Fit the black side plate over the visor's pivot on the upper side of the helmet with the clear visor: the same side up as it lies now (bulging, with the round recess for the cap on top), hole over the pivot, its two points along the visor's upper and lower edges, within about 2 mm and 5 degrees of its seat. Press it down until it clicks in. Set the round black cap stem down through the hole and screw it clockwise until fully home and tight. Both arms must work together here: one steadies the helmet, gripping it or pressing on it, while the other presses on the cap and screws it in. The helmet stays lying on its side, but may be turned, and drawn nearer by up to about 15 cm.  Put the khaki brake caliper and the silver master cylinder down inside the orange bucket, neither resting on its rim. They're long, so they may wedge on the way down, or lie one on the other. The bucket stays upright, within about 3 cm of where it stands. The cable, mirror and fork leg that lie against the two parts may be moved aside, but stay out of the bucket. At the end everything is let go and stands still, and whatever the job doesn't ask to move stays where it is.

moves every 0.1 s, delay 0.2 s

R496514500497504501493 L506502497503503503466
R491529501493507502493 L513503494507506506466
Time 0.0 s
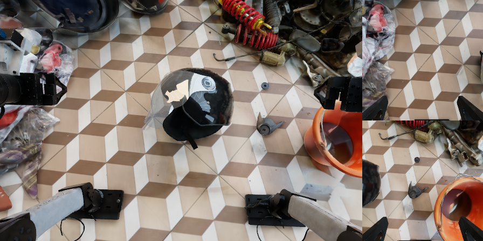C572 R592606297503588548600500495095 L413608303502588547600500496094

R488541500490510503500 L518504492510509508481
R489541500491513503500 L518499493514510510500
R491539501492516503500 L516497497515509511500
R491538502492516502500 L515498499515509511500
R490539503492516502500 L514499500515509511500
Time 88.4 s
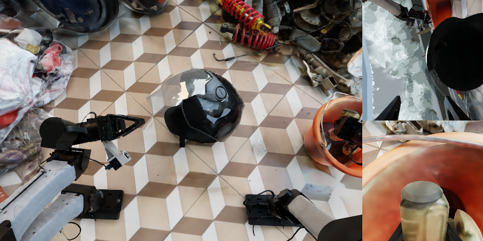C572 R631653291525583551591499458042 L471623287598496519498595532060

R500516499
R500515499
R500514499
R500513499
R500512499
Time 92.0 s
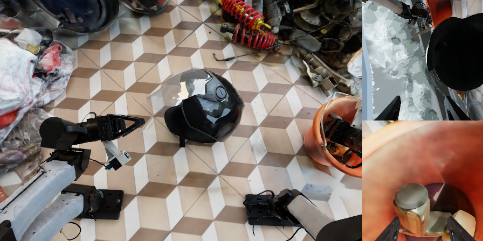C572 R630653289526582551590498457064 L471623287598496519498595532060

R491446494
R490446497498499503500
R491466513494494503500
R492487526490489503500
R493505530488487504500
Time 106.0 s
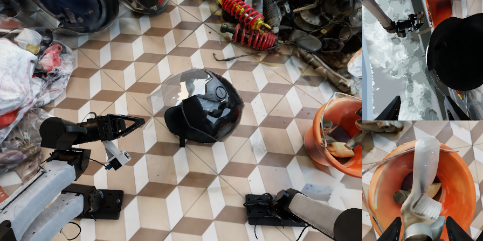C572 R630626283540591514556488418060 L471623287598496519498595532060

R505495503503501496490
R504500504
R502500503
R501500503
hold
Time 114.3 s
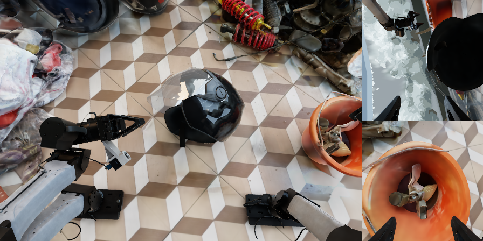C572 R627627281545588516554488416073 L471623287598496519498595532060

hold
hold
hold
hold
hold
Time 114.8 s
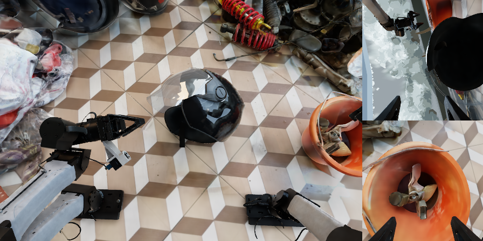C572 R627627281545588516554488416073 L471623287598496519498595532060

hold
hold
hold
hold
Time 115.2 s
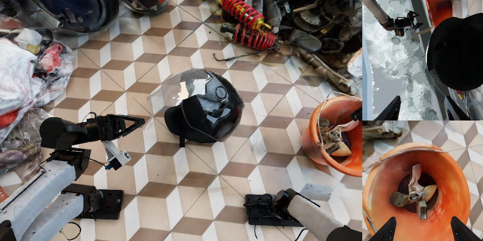C572 R628627281545588517554488417073 L471623287598496519498595532060

hold
hold
hold
hold
hold
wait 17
done
